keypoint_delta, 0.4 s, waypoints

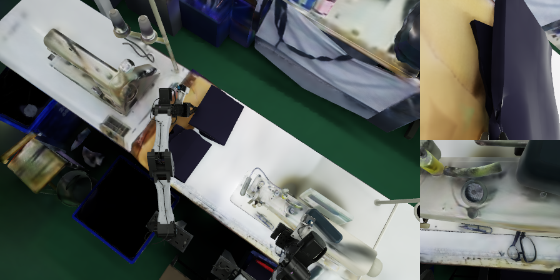R 301 1088 -74, 22 90 39, 86 2 -52, 95. L -70 1331 491, 72 64 28, 69 -65 -31, 9. Camera 1389, 0 97 24, 100 0 0

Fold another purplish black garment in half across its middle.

R500500500496500502504500498 L496517503491506508503494504
